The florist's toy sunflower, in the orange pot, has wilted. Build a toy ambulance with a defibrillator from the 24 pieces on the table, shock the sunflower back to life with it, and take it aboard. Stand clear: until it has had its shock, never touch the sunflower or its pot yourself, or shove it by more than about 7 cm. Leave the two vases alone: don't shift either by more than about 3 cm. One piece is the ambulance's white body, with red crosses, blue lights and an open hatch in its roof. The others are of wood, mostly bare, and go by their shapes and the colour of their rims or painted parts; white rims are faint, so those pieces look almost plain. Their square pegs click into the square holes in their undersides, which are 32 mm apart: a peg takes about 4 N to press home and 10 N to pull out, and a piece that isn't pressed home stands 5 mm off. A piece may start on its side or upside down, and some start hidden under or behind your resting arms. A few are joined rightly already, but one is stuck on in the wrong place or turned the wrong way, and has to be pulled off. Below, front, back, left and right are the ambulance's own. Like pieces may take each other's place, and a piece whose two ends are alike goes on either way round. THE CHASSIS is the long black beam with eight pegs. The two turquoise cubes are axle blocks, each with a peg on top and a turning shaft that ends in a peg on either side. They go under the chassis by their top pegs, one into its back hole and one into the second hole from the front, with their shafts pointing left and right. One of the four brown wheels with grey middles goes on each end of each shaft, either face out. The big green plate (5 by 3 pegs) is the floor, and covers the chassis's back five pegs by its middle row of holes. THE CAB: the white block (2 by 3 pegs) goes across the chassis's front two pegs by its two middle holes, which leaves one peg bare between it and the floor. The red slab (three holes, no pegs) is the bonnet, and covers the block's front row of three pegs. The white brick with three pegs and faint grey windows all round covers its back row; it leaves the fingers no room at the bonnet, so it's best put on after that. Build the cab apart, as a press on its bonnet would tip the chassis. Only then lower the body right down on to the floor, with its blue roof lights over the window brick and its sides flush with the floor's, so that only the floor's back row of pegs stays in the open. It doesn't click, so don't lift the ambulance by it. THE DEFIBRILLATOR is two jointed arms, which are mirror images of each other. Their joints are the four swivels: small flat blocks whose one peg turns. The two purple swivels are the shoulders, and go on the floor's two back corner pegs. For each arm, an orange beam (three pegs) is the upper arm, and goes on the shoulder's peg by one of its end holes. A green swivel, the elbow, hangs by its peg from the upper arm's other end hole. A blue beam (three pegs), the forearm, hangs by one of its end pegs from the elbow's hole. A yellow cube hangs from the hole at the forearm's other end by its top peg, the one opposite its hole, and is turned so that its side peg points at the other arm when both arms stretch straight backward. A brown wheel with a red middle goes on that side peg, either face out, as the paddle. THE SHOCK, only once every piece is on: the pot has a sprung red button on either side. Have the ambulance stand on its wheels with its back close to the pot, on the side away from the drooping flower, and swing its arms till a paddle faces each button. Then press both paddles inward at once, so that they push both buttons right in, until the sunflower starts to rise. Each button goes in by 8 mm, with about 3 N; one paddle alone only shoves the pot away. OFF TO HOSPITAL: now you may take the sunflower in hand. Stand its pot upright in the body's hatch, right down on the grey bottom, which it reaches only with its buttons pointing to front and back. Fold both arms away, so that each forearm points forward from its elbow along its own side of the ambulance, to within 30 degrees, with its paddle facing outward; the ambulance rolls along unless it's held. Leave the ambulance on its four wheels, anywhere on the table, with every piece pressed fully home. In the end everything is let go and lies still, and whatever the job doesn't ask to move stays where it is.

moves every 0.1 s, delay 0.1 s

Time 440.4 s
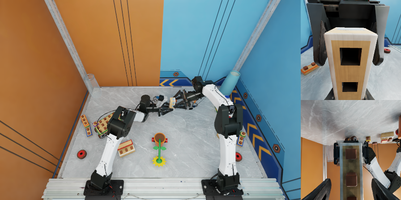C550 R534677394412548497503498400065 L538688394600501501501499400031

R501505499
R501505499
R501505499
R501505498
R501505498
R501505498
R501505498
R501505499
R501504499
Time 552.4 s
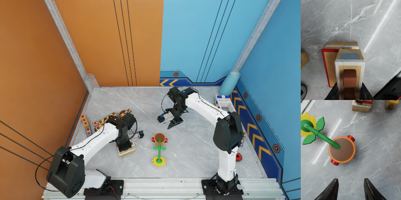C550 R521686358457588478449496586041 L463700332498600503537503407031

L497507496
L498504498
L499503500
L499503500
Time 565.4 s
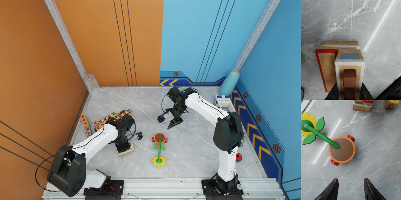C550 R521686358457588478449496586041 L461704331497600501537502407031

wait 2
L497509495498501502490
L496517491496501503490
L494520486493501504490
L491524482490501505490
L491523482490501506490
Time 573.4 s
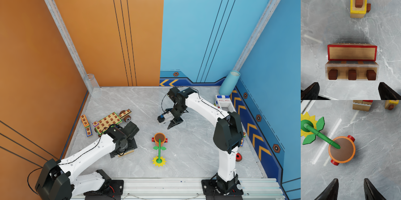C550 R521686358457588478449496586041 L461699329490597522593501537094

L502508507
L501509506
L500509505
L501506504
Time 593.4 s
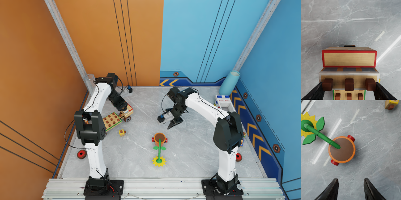C550 R521686358457588478449496586041 L454683393519597517563501422077

L500510501
L500511501
L501511502
L501511502
L501510502
L500510502
L500511502
L500511502
L501511501
L501511501
L500511501
L500511501
L500511501
L501511502
L501511502
L501510501
L501508501
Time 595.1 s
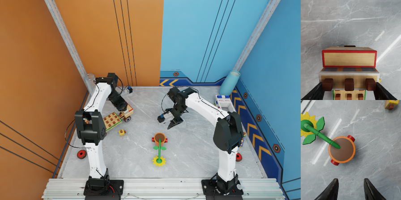C550 R521686358457588478449496586041 L454684393519597516562501422077

L501507501
L501507501
L501507501
L501506501
L501505501
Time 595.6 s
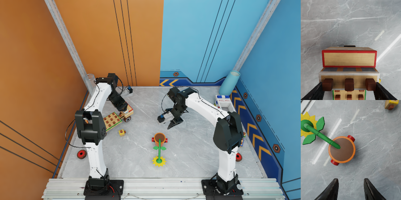C550 R521686358457588478449496586041 L454685393519597515562500422077

L501503500
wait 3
L499510497498499501490
L497519493496499502490
L495525489493499503490
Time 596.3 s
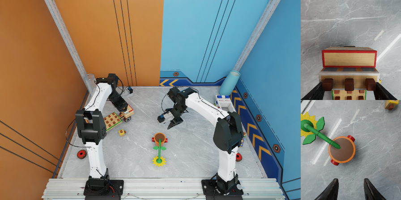C550 R521686358457588478449496586041 L454686393519597514562499422077

L493527486490499504490
L491532481487499505490
L490537477485499506490
L489542473482499507490
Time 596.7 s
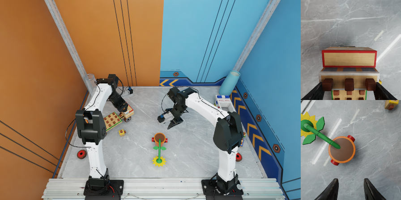C550 R521686358457588478449496586041 L454687393519597515562499422077

L488546469479499508490
L488543471480499508490
L488543471480499508490
L490535477484499506490
L492528483488499505490
L493521487491499504490
L495515492494499503490
L497508495497499502490
L499500499500499500490
hold
L499501499
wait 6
L499501499500500501514
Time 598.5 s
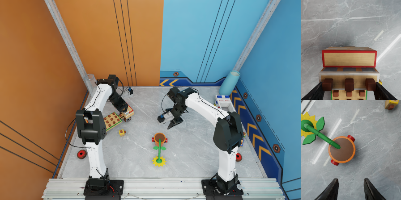C550 R521686358457588478449496586041 L454687393519597514562499421077

L499501499500500501508
L499501499500500501507
L498501498
L498501497
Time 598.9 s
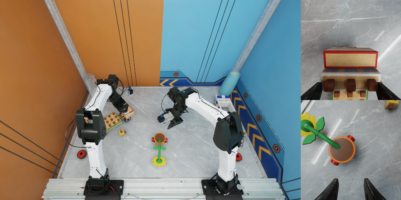C550 R521686358457588478449496586041 L454687394520597515562500421085

L498501497
L498501497
L497491496499500500500
L496482496500500500500
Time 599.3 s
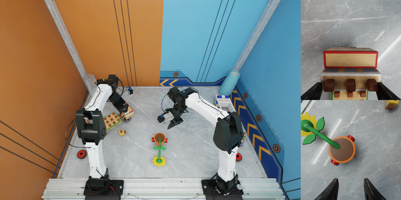C550 R521686358457588478449496586041 L454687394520597515562500421085

L495471495
L494462497502500499500
L494462499503500499500
L494469497
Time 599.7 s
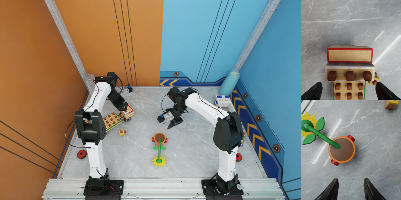C550 R521686358457588478449496586041 L453680393519597517563501422085

L497481495
L498488496
L499494498
L499494500
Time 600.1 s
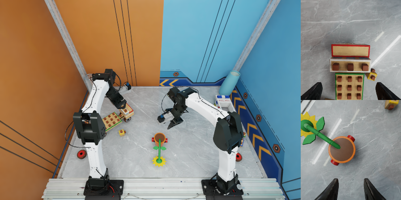C550 R521686358457588478449496586041 L453676392519597516563500422085

L499494501
L499493502
L499493503
L499494503
L499493503
L499493503
L499493503
L499493503
L499493503
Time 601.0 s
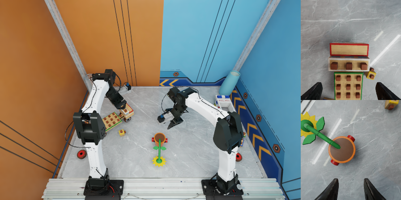C550 R521686358457588478449496586041 L453676392519597515563500422085

L499495503
L500498502
hold
L501502500
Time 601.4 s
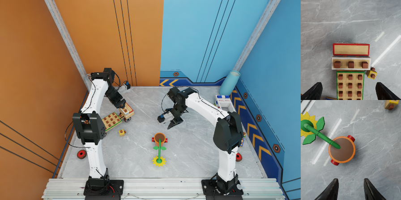C550 R521686358457588478449496586041 L452674392520597517562501422085

L501502500
L501503500
L501503501
L501503500
L501502500
L501502500
L501503501
L501503500
L493507494502501497509
L485512487503501494509
L476516479506500491506
L473510480511501489500
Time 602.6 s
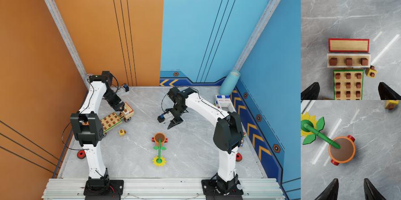C550 R521686358457588478449496586041 L449679388522596514563497422093

L476506484514502489500
L486502494513503491500
L493506499512504492500
L497510500510504493500
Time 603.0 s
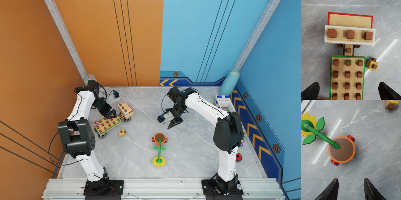C550 R521686358457588478449496586041 L439682381531592523564497423094

L497513496508504493500
L495510497508502494500
L497506499508502495500
L501502500507502497500
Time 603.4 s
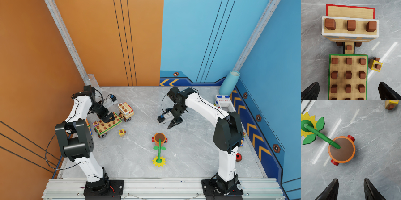C550 R521686358457588478449496586041 L437687379536590525563497423094

L504501502505502498500
L507503503504502498500
L507505503503502498500
L508508502502502498500
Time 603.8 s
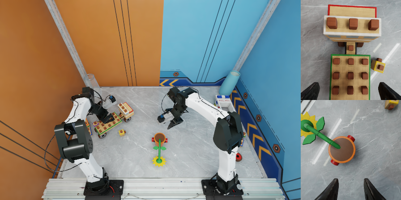C550 R521686358457588478449496586041 L436688380537589528563499422094

L509509502502501498500
L508508501
L508506501
L507502501
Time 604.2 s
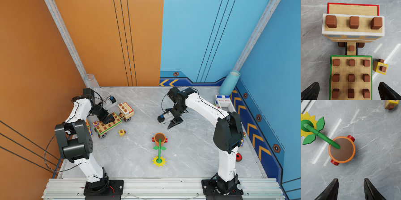C550 R521686358457588478449496586041 L436690380537588529563500422094

L507502500
L507502500
L507502499
L507502499
L507502499
L507502499
L507502499
L506502499
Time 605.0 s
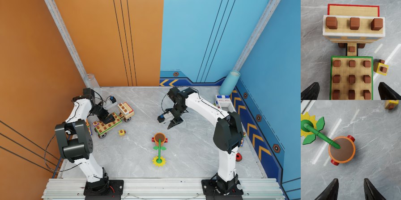C550 R521686358457588478449496586041 L437690380537588530562500422094

L504501499
L502499500
hold
hold
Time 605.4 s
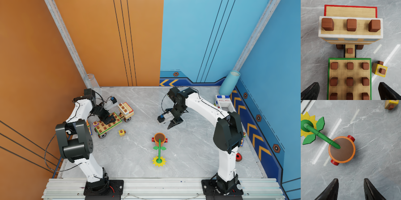C550 R521686358457588478449496586041 L438691380538588529562499422094

L505505503
L507510505500501500500
L507511505
L505513505
L504516505
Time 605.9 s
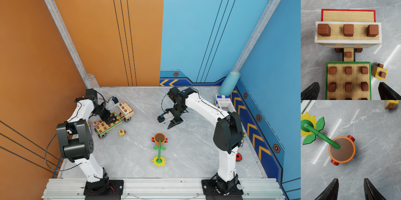C550 R521686358457588478449496586041 L440691381539587531561501421094

L503517505
L503518505
L502518504
L502518504
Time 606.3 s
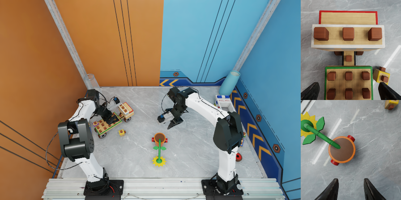C550 R521686358457588478449496586041 L442694382539587531561501421094

L502518504
L501515503
L499513502
L498511501
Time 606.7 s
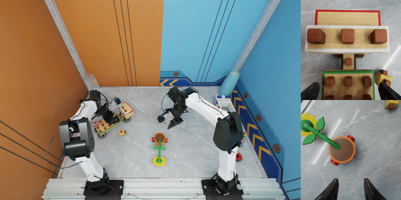C550 R521686358457588478449496586041 L443696383539587531561501421094

L498510501
L498511500
L498511500497499501500
L498511500497499501500
L498511500497499501500
L498511499497500501500
L498511499497500501500
L498511499497500501500
L498511499497500501500
L498511499497500501500
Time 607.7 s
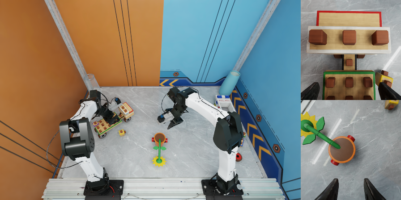C550 R521686358457588478449496586041 L443696383539587531561501421094

L498509499
L498506500
L498502500
L498501500
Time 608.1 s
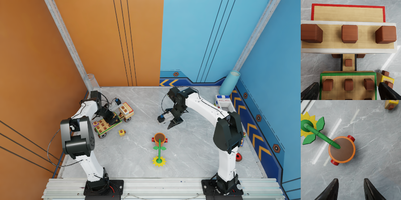C550 R521686358457588478449496586041 L443698383540587529561499421094

L498501500
L498501500
L498501500
L498501500
L498501500
L498501500
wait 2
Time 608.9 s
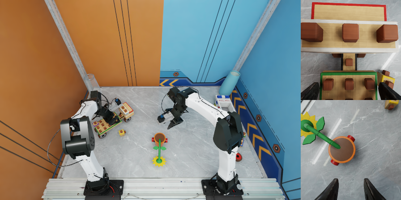C550 R521686358457588478449496586041 L442698383539587529562499421094

hold
hold
hold
L500500500500500500460
L500500500500500500460
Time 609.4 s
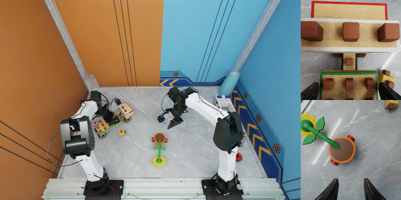C550 R521686358457588478449496586041 L442698383539588529561499421077

L500500500500500500460
L500500500500500500460
L500500500500500500460
hold
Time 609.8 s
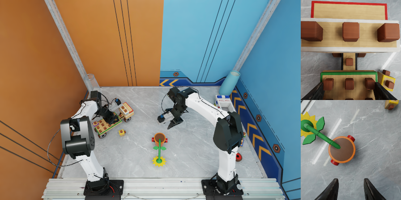C550 R521686358457588478449496586041 L442698383539588529561499421077

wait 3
R512500498 L501485503502500500490
R524500495 L502471505504500499490
R534500493 L502456506505500499490
R536495493 L503442508507501498490
R533492493502499501500 L504433512510501497490
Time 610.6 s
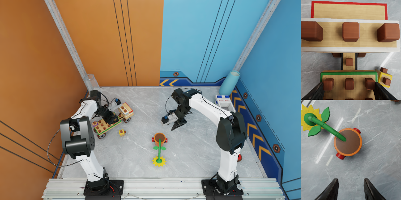C550 R530687356458588478450498587041 L442695382538589526562497421077

R526493493502498501500 L512429515512499497490
R521496492 L520429513512497496490
R517498491 L526430510511496496490
R512497492 L535439511511491496490
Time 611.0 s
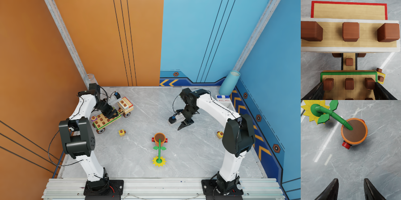C550 R537686356457588479450496586041 L445684386537588528562499422077

R507497494 L541446513512487496490
R504496495 L539454514512485496490
R503497494 L540459518512483495490
R503497494 L538463521512480495490
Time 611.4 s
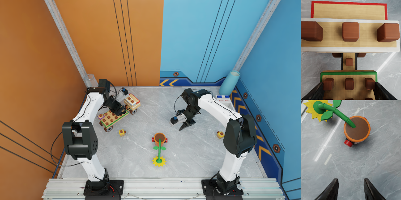C550 R538686356457588479449495586041 L458679386535589531568499427077

R503497494 L534465521512481495490
R503497494 L536464522513480495490
R503497495 L539464523513479494490
R503497495 L536464524514480494490
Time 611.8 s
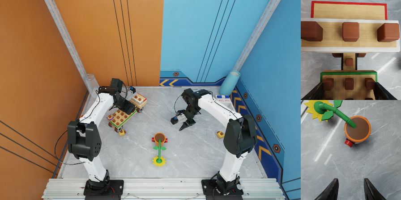C550 R538686355457588479449496586041 L470680387528589535579499438077

R502498497 L538464527514479494490
R502499498 L539464531514478494490
R502500498 L536463533514479494490
R501499498 L540461533515479493490
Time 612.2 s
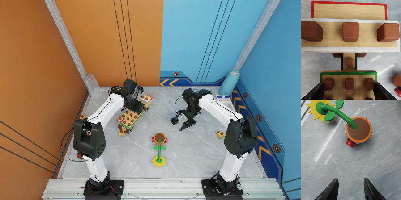C550 R538686355457588479449496586041 L480681388521590537586500449077

R501500498 L541459531515478492490
R501500499 L537459529514480492490
R502499499 L539461527513479492490
R501499499 L539463525512478493490
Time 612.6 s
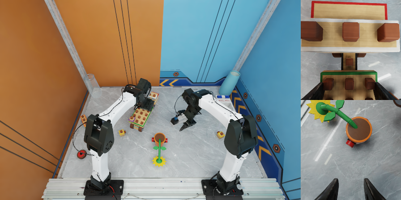C550 R538686355457588479449496586041 L494680392516589542592501462077

R501499499 L534464523512479494490
R501499499 L536467522511480494490
L535469521510479494490
L529470522511480494490
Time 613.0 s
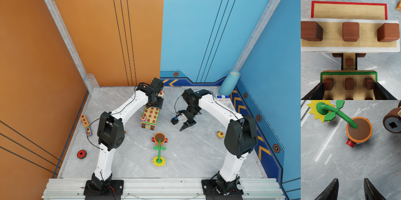C550 R538686354457588479449496586041 L508681396509589544597501477077

L523481524511484495490
L515489523510487496490
L512492526510489496490
L508491526511491496490
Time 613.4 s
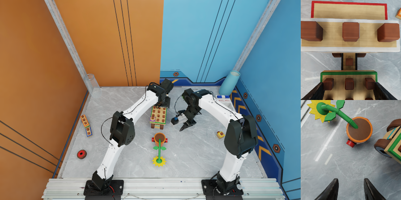C550 R539686354457588478449496586041 L516686399505590544599501485077

L506486523512493495490
L505479522513495495490
L506476522514496494490
L506478521514496495490
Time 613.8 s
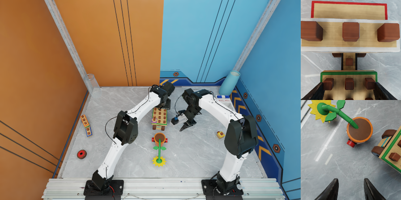C550 R539686354457588478449496586041 L517693401503590543599502488077

L504479519512496495490
L504478518512496495490
L504477518512496495490
L504479518512496495490
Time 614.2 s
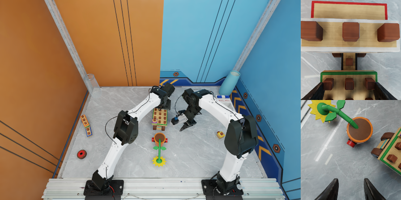C550 R539685354457588478449496586041 L517695402503590543599502488077

L504479517512496495490
L504477518512496495490
L504473518512496495490
L503472515511496495490
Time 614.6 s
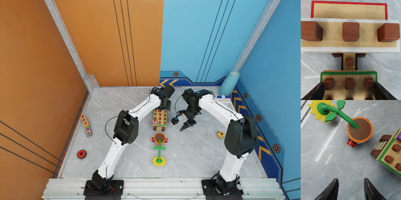C550 R539685354457588478449496586041 L518698402503590544599502489077

L503472515511496496490
L503472515511496496490
L503472515511497496490
L502472515511497496490
L502472515511497496490
L503472515511497496490
L502472514510497496490
